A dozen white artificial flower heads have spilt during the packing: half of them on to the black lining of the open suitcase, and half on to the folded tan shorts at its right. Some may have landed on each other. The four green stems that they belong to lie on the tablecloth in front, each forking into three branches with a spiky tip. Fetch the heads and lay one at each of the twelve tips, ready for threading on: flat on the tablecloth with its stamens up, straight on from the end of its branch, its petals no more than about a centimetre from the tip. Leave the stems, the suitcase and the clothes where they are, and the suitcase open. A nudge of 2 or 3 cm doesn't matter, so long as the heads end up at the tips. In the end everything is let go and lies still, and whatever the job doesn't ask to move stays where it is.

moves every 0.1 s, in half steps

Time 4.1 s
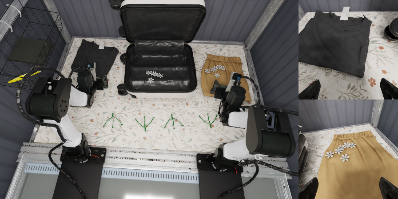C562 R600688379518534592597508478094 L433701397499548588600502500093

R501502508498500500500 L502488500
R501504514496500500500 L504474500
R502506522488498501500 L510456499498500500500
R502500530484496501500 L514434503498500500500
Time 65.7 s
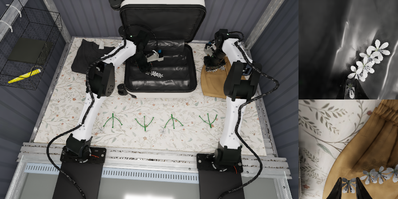C562 R588705411493599513598504520022 L505706407538592503533489406014

R500492504 L496474498
R500492504 L496474496
R500492506 L496474496
R500492506 L496474496
R500492506 L496474496
R500492506 L496474498
R502492506 L496474496
R500492504 L498474498
R500492504 L498474498
R500492504 L498474498
R500492504 L500474498
R500492504 L500474498
R500492504 L500474498
R500492502 L498474498
R500492502 L500474498
R500492502 L500474498
R500492502 L498474498
R502492502 L500474498
R500492502 L500474498
R500492502 L498468498
R500492502 L496462498506500498500
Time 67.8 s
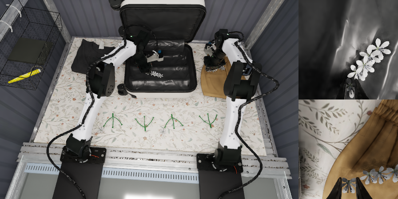C562 R588705411493599513598504520022 L505706406537593503534489406014

R502492502 L494458498510500497515
R500492502 L494452498512500495515
R500492502 L494454502512500495514
R500492502 L499458508514500495506
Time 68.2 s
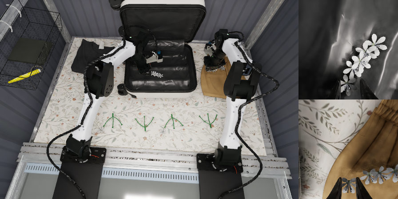C562 R588705411493599513598504520022 L504706404537593502534489406032

R500492502 L501458512514500495500
R500492502 L501458510512500495500
R500492502 L501456512512500495500
R500492502 L499456512512500495500
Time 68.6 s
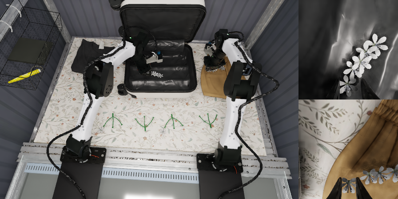C562 R588705411493599513598504520022 L504706405537593503534489406033

R500492502 L501456512512500495500
R500492502 L501456510512500495500
R500492502 L501456510512500495500
R500494502 L501456510512500495500
R500494502 L501456510510500495500
R500494502 L501456510510500495500
R500494502 L501456510510500495500
R500494502 L501456510510500495500
R500494502 L501456510510500495500
R500494500 L501456510510500495500
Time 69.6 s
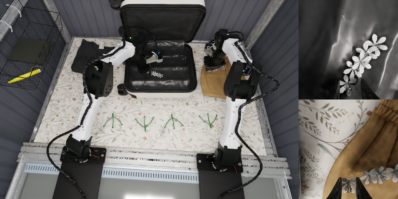C562 R588705411493599513598504520022 L504705405538593504533490406033

R500494500 L503458510510502495500
R500494500 L502466506508502497500
R500494500 L500482504
R500494500 L500494504
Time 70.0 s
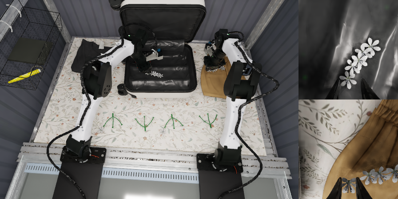C562 R588705411493599513598504520022 L505701405539592507533493406033

R500494500
R500494500
R500494500
R500494500 L500498502
R500494500
R500494500
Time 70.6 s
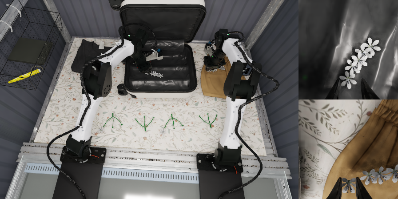C562 R588705411493599513598504520022 L505701405539592507533493406033

R502494500
R500494500 L496500500500498500500
R500494500 L494504498498496502500
R500494500 L492508499494492502500
R500494500 L490514497492488505500
R500494500 L490518497488486505500
R500494500 L492520497486484507500
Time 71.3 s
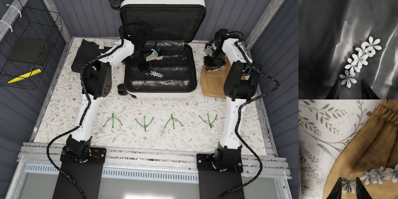C562 R588705411493599513598504520022 L504701405538592507536492407034

R500494500 L492524499486482507500
R500496500 L492536497484482507500
L491556491482486507500
L493564490482488507500
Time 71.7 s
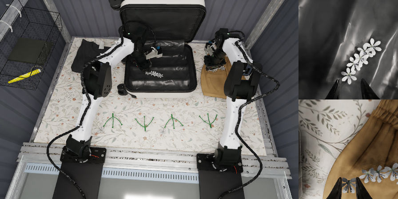C562 R588704411493599514598504520022 L504699406537593507541491409034

L493562492484492507500
L495560492486494507500
L496560494488494505500
L496554494490494505500
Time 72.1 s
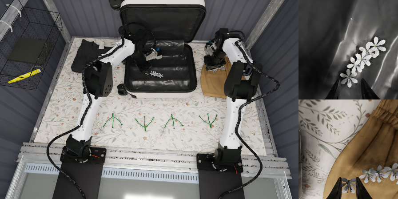C562 R588703411493599514598504520022 L503702406536593506543489410034

L496554494490496505500
L495558492490496505500
L495558492490496505500
L495558490488496505500
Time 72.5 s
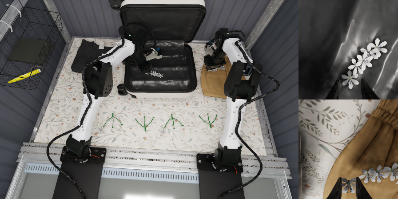C562 R588703411493599514598504520022 L504702406536593507543490410034

L493556490488496505500
L493554490488496505500
L495554488488496505500
L495554490488496505500
L495554490488496505500
L493554488488496505500
L493554488488498505500
L493556488488498505500
L495554488488498505500
L493556488488496505500
L493554488488496505500
L493554488488496505500
L495554488488498505500
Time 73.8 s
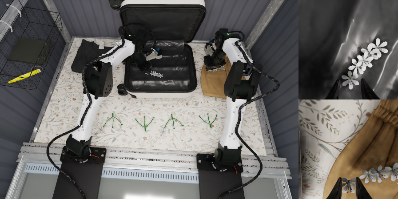C562 R588704411493599514598504520022 L504702406536593507543490410034

L495554488488498505500
L495552488488498505500
L495554488488496505500
L493552490488496505500
L493554488488496505500
L493552488488498505500
L495554488488498505500
L495552488488498505500
L495554488488496505500
L493552488488496505500
L493554488488498505495
L493554488488498505495
L493552488488498505494
L495554488488496505494
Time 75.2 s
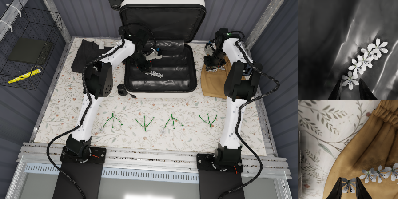C562 R588704411493599514598504520022 L504703406536593507543490410027

L495552488488496505494
L495554488488496505494
L493554488488498505494
L493554488488498505494
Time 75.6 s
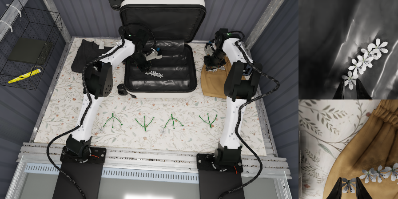C562 R588704411493599514598504520022 L504702406536593507543490410018

L493554488488498505494
L493554488488496505500
L493554488488496505500
L495548488488498505500
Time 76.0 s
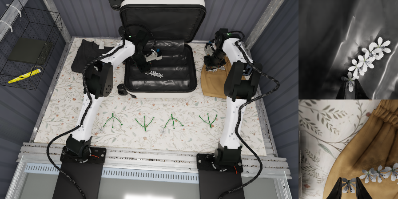C562 R588704411493599514598504520022 L503705406535593505543489411014

L495538492492498505500
L496534494492498505500
R500490498 L500502498494498502500
R498480496 L502472504494498502500
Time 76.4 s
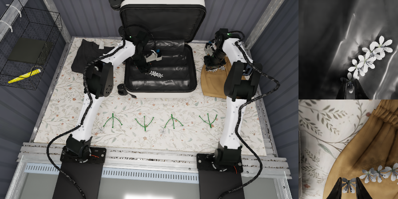C562 R588704411493599514598504520022 L503704406535594505544488411014

R498470496 L505444510494498502500
R493442488 L502458504494498502500
R489416481 L493494488488498507500
R480396469 L486532473481498509500
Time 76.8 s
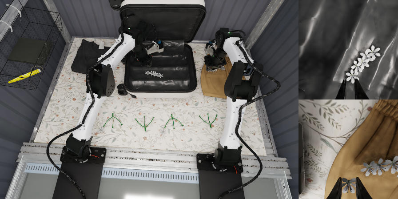C562 R587700408493599511598504520022 L505694409536593508543490410014

R471386462506500500500 L490536479484498507500
R465392454 L493530488488498505500
R459418439 L495522492492498505500
R459442427 L497522492492498505500
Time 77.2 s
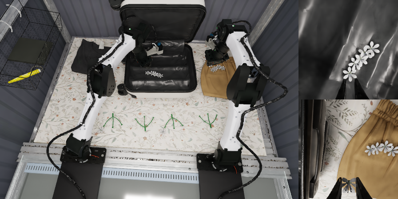C562 R582684402493598516598504522022 L504696407535594505544488411014

R460454419494502498500 L498522494494498502500
R472462444 L498522496494498502500
R470464444 L498522498494498502500
R467470438498504496500 L500522496494498502500
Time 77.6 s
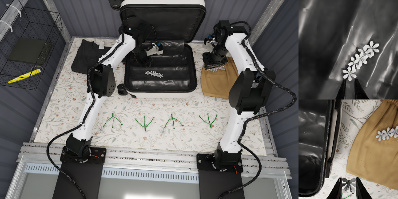C562 R577679392493599514597504522022 L504696407535594505544488411014

R460474425496504496500 L498522496494498502500
R468474444 L498522496494498502500
R470480442 L498522496494498502500
R469488438500504496500 L500522496494498502500
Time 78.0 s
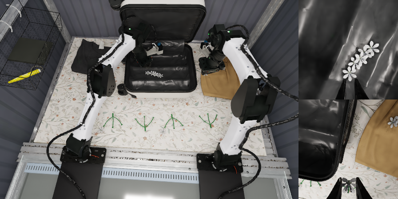C562 R570676381493599512597504522022 L504696407535594505544488411014

R463494427498504496500 L500522496494498502500
R466490448 L498522496494498502500
R468494448502504496500 L498520498494498502500
R468502444502506496500 L498520498
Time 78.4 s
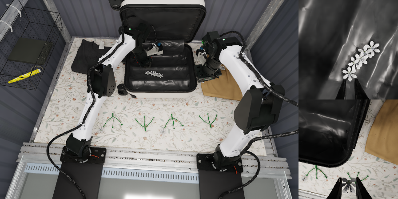C562 R564675371494599511597504523022 L504696407535594504544488411014

R461508431500506496500 L500520498
R468502448502506496500 L500516496
R468504452504506498500 L500512498
R470514450502506496500 L500512498
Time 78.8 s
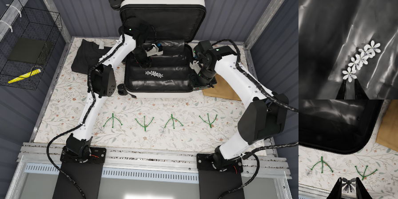C562 R558676360494599510597503523022 L504697407534594504544487411014

R463522436500506496500 L500512498
R470514452500506496500 L500512498
R471518456502508498500 L500512498
R471524454504508496500 L500512498
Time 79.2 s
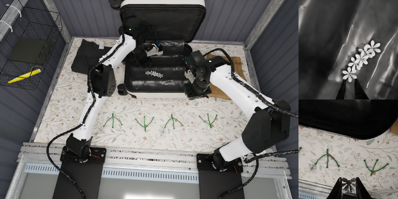C562 R552680350495600508597503523022 L504697407534594504544487411014

R466534440502506496500 L500512498
R471524454502506496500 L498512498
R473526462504508498500 L498508498
R473534462504510498500 L500506498
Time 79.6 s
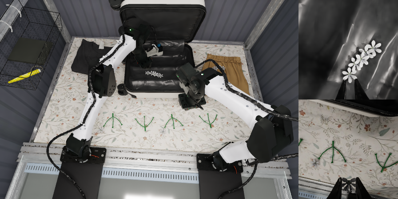C562 R547685340496600507597502524022 L504698407534594503544487411014

R468546448504508496500 L500506498
R473534462504508498500 L500506498
R474536470504508498500 L498506498
R472544472506510500500 L500506498
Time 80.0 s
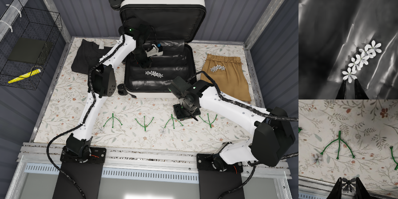C562 R542692331497600506597501524022 L504698407534594503544487411014

R473552466504508498500 L500506498
R473554466504506498500 L500506498
R474548480506508500500 L498506498
R479546487506508500500 L498506498
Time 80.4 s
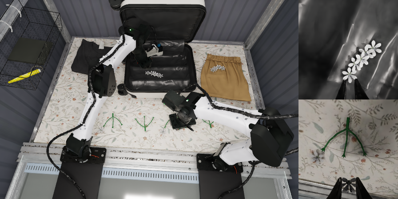C562 R539699324498600505597501524022 L504698407534594503544487411014

R486536497506508500500 L500506498
R490534501506506498500 L500506498
R492532501504504496500 L500506498
R494532498504504496500 L500506498
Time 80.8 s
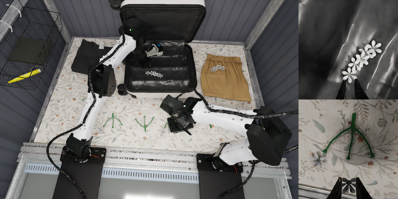C562 R537704322497600506598502522022 L504698407534594503544487411014

R496530498502504496500 L500506498
R498526500504504496500 L500504500
R498526500504502494500 L498504500
R500526500502502494500
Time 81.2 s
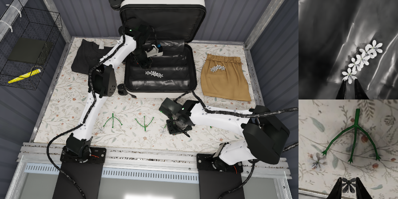C562 R536707321496600507598502521022 L504699407534594502545486412014

R500528500502502494500
R502522502502502494500 L500496500
R502516502502502494500 L500496500
R502512504502502494500 L500496500
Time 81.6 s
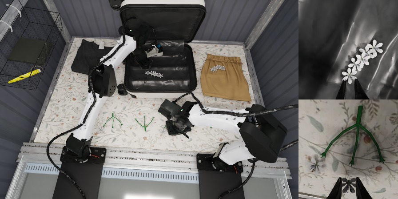C562 R536709321496600507598502521022 L504699407533594502545486412014

R504510502502502494500
R504510502502500494500 L500496500
R506510502502500494500 L500496500
R506510502502500494500 L500496500
R506510502502500494500
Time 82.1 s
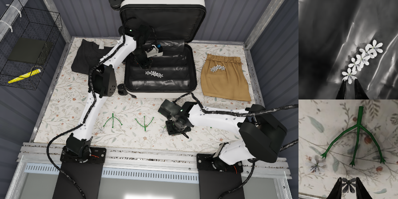C562 R535709321496600507598503521022 L504699407533594502545486412014

R506510502502500494500
R506508502502500494500
R506508502502500494500
R506508502502500494500
R506508502502500494500
R506508502502500494500
R506508502502500494500
R506508502502500494500
R506508502
R504504502
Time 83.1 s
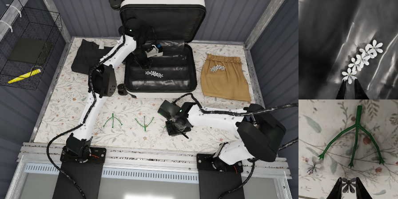C562 R536710321498600508598501521022 L504699407533594502545486412014

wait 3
L502496500
L502496502
L500496502
L500494502
L500494502
R494504502 L502494502
R490508507 L502494502
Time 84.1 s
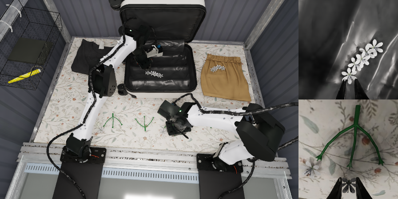C562 R536710321499600507598499521022 L504699407533594502545486412014

R490512505 L502494502
R490510505 L500494502
R492506505 L500494502
R496508502 L502494502
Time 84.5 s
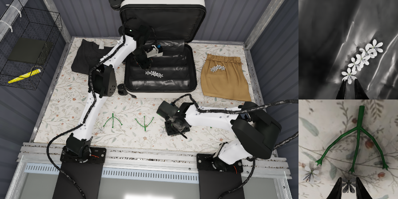C562 R536712322499600508598499521022 L504699407533594502545486412014

R500506500500500500514 L502494502
R502506498500500500512 L502494502
R502504500500500500507 L500494502
L500494502
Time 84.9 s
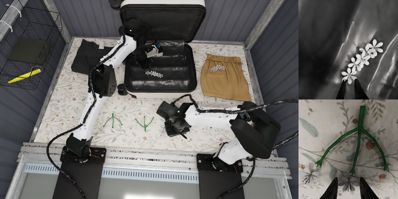C562 R535713322499600508598500521035 L504699407533594502545486412014

L502494502
L502494502
R502486498 L500494502
R502470500 L500494500
R507442508500502500500 L500494500
R507414518502506502500 L500494500
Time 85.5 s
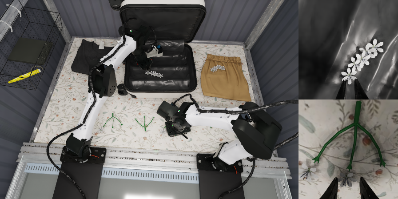C562 R536710322500600507598498521035 L504700406533594501545485412014

R512398531504512504500 L502492502
R525400538504516502500 L502490502
R537410535502518498500 L502490502
R543418539502520496500 L500490502506500498500
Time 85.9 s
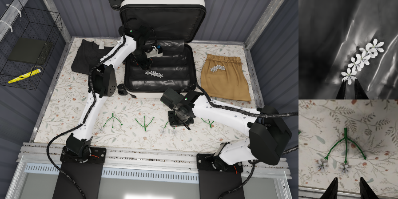C562 R538696329499600510599500511035 L504700406533594501545485412014

R547422545502520496500 L500490502
R548424551504522498500 L500486502506500498500
R539438539504516498500 L505478510508500497500
R539444541504516498500 L505478508508500497500
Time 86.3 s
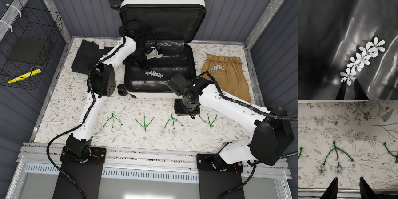C562 R544688337501599511600499498035 L503701406533594501545485412014

R544448547504520500500 L502480506506500498500
R549444563506526500500 L500482506506500498500
R538456549506520498500 L500482504506500498500
R538464549504520498500 L502482502506500498500
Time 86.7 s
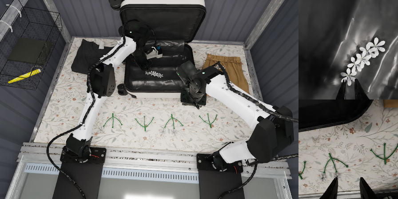C562 R551681345503599514599500484035 L503701406533594501545486412014

R542468553504522498500 L502482504506500498500
R549464569506528500500 L502482506508500497500
R536470552506520500500 L502482506506500498500
R536472552506520500500 L500484504506500498500
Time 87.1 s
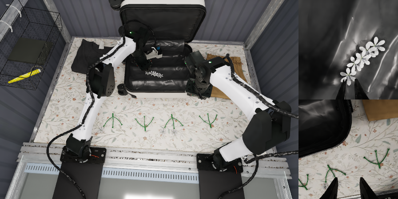C562 R557678354505599515596499471035 L503701406533594502545486412014

R540474555506524500500 L500482506508500497500
R547472571508530499500 L502482504508500497500
R554476578510536499500 L502482506508500497500
R552480578510534499500 L503482508508500497500
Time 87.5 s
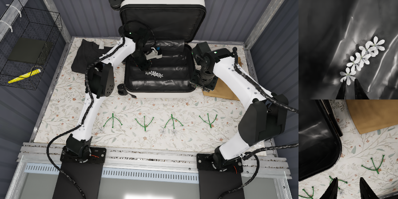C562 R564677364508598516590500457035 L503701405534594503545487412014

R554482578510536499500 L501484508508500497500
R554486580510536501500 L500484506506500498500
R556490580510534501500 L502484506506500498500
R556492580510534499500 L502482506508500497500
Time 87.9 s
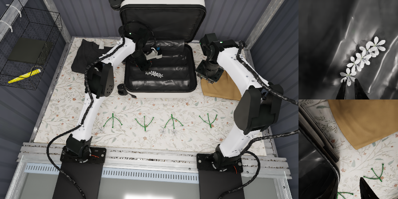C562 R573677376512598517581500441035 L503702405534594503545487411014

R541490563510526499500 L502482506508500497500
R539494563510524499500 L500482504506500498505
R543498567510524499500 L503482508508500497505
R552502580512528499500 L502484506506500498500
